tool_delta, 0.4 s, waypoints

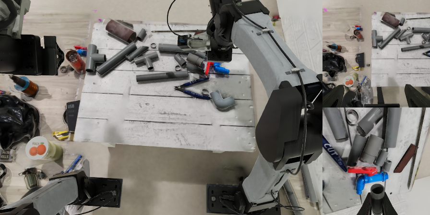R 153 627 365, 2 97 25, 6 -25 97, 16. L -256 414 234, 5 88 47, 100 -2 -6, 92. Camera 721, -1 96 29, 100 1 0

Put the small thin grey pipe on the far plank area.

R442584534494500499492 L500500500
